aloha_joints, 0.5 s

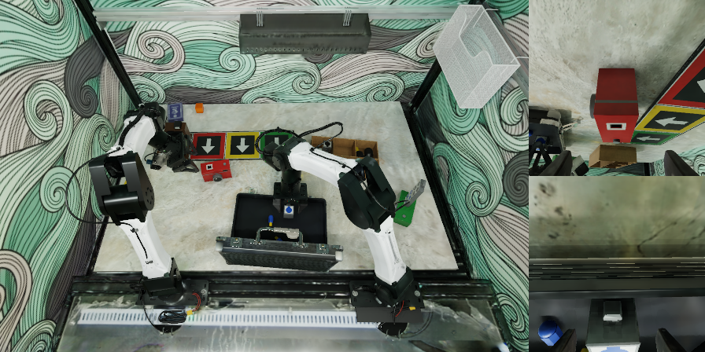R joints 41 126 99 -76 -11 43, 253 -38 39, -29 -1 -96, -5 -100 2, 56. L joints 8 115 95 -69 29 -93, 396 279 107, 8 -48 -87, 98 18 -1, 65. Camera -136 26 888, 52 2 -85, 1 -100 -2
[0.146, 1.999, 1.659, -1.204, 0.502, -1.630, 0.72, 0.721, 2.192, 1.720, -1.319, -0.194, 0.745, 0.61]

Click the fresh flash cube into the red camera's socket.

[0.146, 1.999, 1.659, -1.204, 0.502, -1.630, 0.73, 0.727, 2.174, 1.660, -1.248, -0.197, 0.752, 0.62]
